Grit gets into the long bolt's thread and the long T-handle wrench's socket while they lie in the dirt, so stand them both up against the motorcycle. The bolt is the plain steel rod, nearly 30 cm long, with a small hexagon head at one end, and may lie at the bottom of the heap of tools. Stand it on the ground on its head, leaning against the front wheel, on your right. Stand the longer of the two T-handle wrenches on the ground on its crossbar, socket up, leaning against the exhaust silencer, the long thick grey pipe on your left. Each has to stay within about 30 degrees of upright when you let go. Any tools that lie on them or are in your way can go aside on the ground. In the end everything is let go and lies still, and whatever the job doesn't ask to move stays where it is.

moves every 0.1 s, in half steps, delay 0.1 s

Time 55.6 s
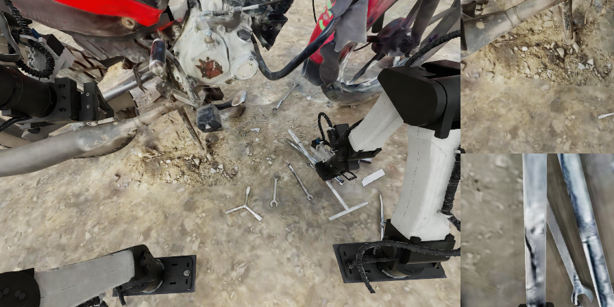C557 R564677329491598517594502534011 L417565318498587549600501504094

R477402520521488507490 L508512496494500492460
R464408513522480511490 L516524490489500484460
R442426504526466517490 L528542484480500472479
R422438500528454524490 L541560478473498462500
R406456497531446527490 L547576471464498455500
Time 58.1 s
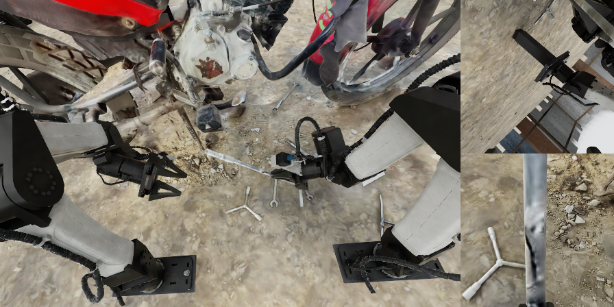C557 R512641314414550513507487599011 L454615297590540483543427553055

R430418437554438554490 L574502474463488458500
R433420434555438552490 L579500478468486469500
R437420435556440552490 L582500481470484475500
R442424434559440551490 L576498487475484486500
R445428431559442551490 L570498493478484491500
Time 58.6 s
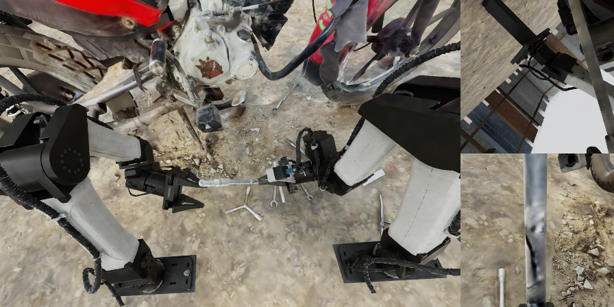C557 R502635305405531496486468594011 L468619290595520478530430565055

R449428437558444548490 L556494502484484492500
R454430443556448548490 L547490503487486494500
R463434454551454544490 L539490504487486494500
R471442461544460540490 L533490502485488493500
R483452469534470532490 L528488503485490493500
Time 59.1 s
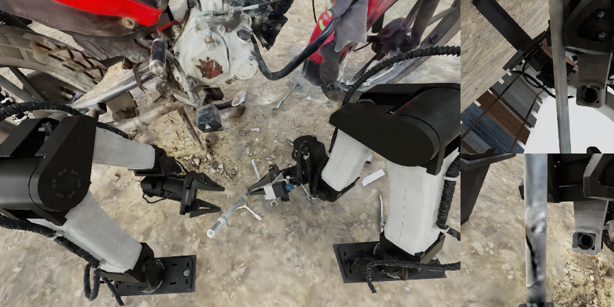C557 R494631297404519479472447580011 L478621289596520481528432568055

R490458473527476526490 L524488504486492491500
R494470481519484519490 L518488502488494492500
R497480484515488513490 L513488500488494492500
R498486487510492509490 L509486497490496492500
R500492487506494506490 L508484494490498492500
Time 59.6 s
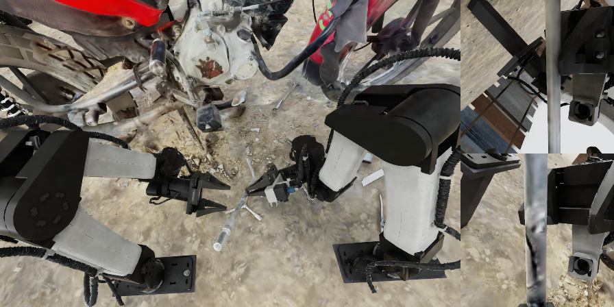C557 R493629296404516476471442576011 L481622290597520484526433570055

R499498489503498503490 L507484492490498491500
R501502490500500500490 L508484490490498491500
R501500490 L506484487490498491500
R502496488 L506482487492500491500
R501492485504496506490 L506482489492500491500
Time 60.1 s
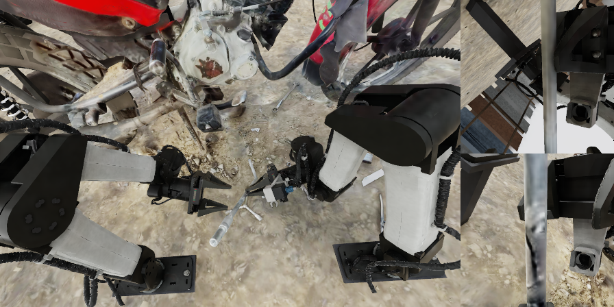C557 R493631297404518478471445578011 L482622290597520485525434571055

R501490485506494508490 L504484487492500491500
R501488485506494508490 L504484489492500491500
R501486484508492509490 L502484486492500491500
R501486484508492509490 L502482486492500491500
R501486485508492509490 L502482486492500491500
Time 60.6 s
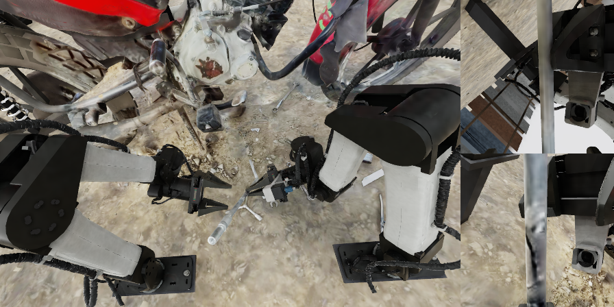C557 R493632297404519478472446579011 L482622291597520485525434571055

R499486483508492509490 L502482486492500491500
R499486485508492509490 L502482486492500491500
R499484485507492511490 L502482486492500491500
R499484485507492511490 L502486486492500493500
R499484485509492511490 L502492488491502495500
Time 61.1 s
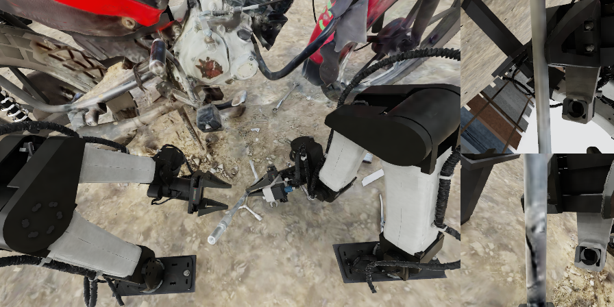C557 R493632297404519478471446579011 L482621290597518485524433570055

R499484485509492511490 L501496492492502497500
R499482485509492511490 L502498494494500498500
R499482485509492511490
R499482485509492511490
R499482485509492511490
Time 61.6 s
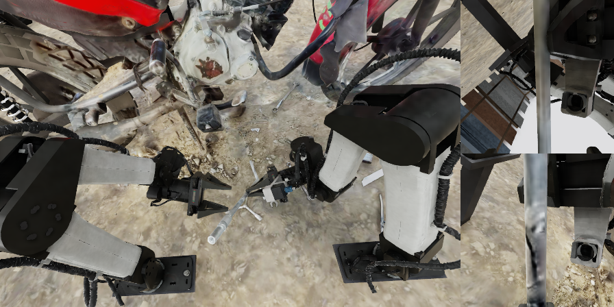C557 R493632297404519478471447580011 L483620289597516484522435573055

R499482485509492511490
R499482485509492511490
R498480487509494511490
R497480489509494511490
R496478492510494509490
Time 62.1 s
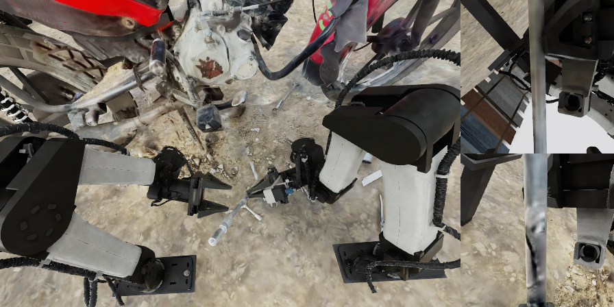C557 R494633296404519478471447580011 L483620289598516484522435573055

R497480495510494509490
R497480495510494509490
R497480495510494509490
R497480495510494509490 L503502497
R497480495510494509490 L508504494498502499500
R497480495510494509490 L512504496
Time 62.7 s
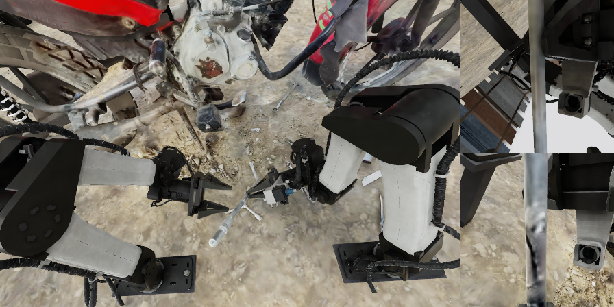C557 R494632296404519478471447579011 L483620288597516484522435573055

R497482495508494509490 L516506503
R497486497506496506490 L514514509501498504500
R499490497505498504490 L514524515501496509500
R498494499 L515526520501494511500
R500496500 L515528520499494510500
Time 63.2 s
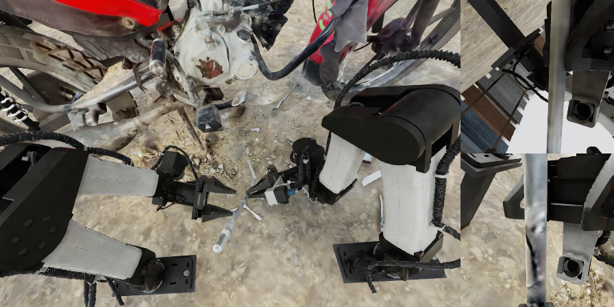C557 R493630295404516476471443577011 L485622286597515482523437574055

R500496500 L516524522499494508500
R500496500 L517520525503494505500
R499496502 L518520523501494504500
R499496502 L517522520501492504500
R499496502 L518520521501492504500
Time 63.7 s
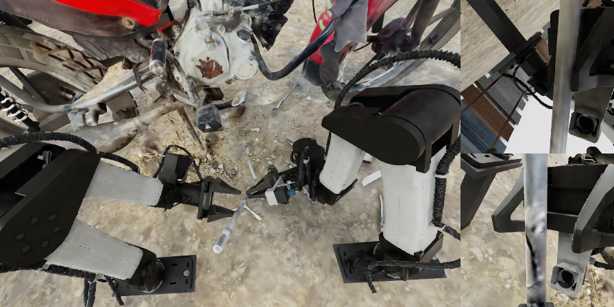C557 R494630295404516476471443577011 L489624286597516482524439576055

R499496502 L520518523503492503500
R499496502 L521516526503492503500
R497496501 L521514526504492501500
R499496502 L519512525504492501500
R499496502 L520512523504490501500
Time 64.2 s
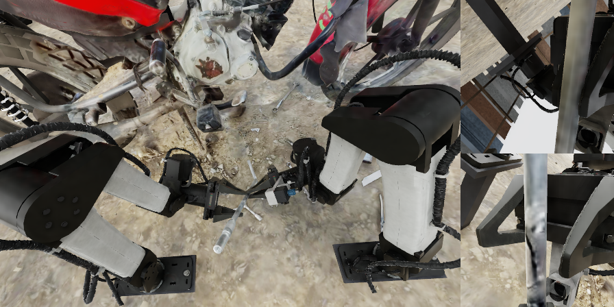C557 R494630295404516476471443577011 L492625287597515481524441577055

R499496502 L518512523506490502500
R499496502 L516512522506490502500
R499496502 L511510525506490502460
R499496502 L507508523506490502460
R499496502 L504510520505490504464
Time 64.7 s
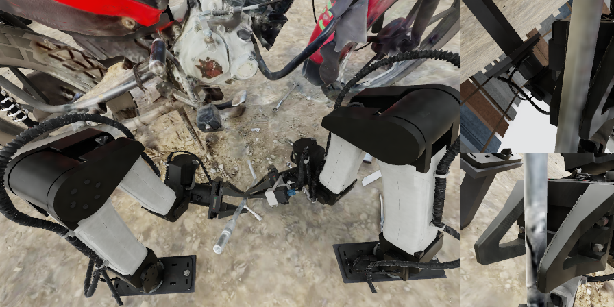C557 R493631294404516476471443577011 L495626287597513481523440577027

R500494506 L501516515500492506484
R499494508 L500520513496492507489
R499496508 L500520513493492508490
R499496508506502502490 L500520513493492508490
R499496508 L501510509494494504490
R499496508 L501502504495498503490
R499496508506502502490 L501496503496500499490
R499496508506502502490 L502492501
R499496508 L502490501497502497490
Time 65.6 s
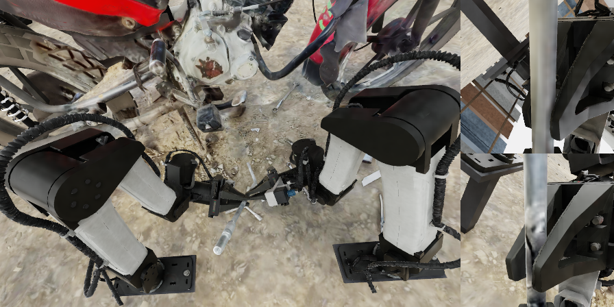C557 R493631294405516475470445578011 L495625288598512482522437574012

R499502508503504499490 L502492501
R501508511499504496490 L500492500
R501514511498506493490 L500492500
R501516511496508492490 L500492500
R501516511496508492490 L500492500
R501516511496506492490 L500492500
R501516511496508492490 L500492500
R501516511498508493490 L500492500
